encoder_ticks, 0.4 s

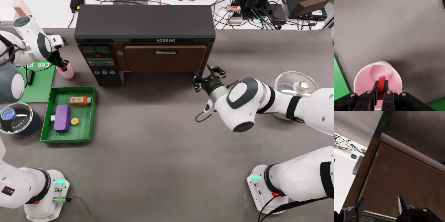R joints 25 -15 16 -149 -126 151 -56, 451 -192 307, 89 24 -38, -37 87 -32, 61. L joints -23 30 26 -113 -23 142 37, 623 541 81, 5 -4 -100, -33 -94 2, 12. Camera -57 0 1049, 39 -4 -92, -3 -100 3
2334,1875,2233,355,612,3770,1415,61,1786,2390,2342,759,1783,3665,2466,12

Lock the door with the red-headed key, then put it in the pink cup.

2334,1875,2233,355,612,3770,1415,60,1796,2410,2332,772,1777,3683,2482,0
